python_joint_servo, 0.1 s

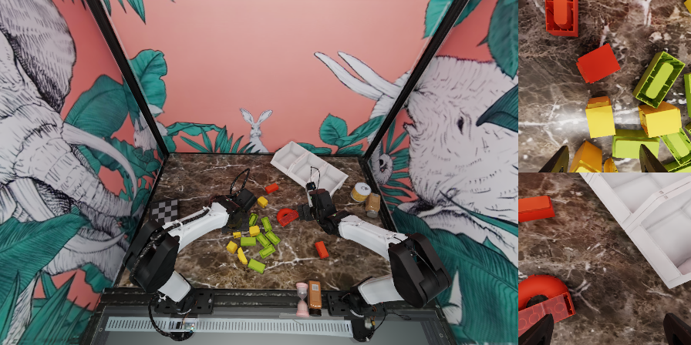R joints 26 84 42 -6 15 5, 354 -174 101, 70 6 -72, 21 -97 13, 91. L joints -38 89 59 -48 -10 -44, 258 139 87, 25 2 -97, 12 -99 1, 57. Camera -113 53 894, 63 0 -77, 1 -100 1
right.servo_j([0.461, 1.460, 0.735, -0.099, 0.267, 0.092])
right.gripper.move(0.091)
left.servo_j([-0.662, 1.560, 1.025, -0.839, -0.173, -0.765])
left.gripper.move(0.057)

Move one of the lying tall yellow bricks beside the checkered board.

right.servo_j([0.499, 1.586, 0.896, -0.219, 0.247, 0.128])
left.servo_j([-0.671, 1.587, 0.991, -0.808, -0.210, -0.852])
left.gripper.move(0.056)
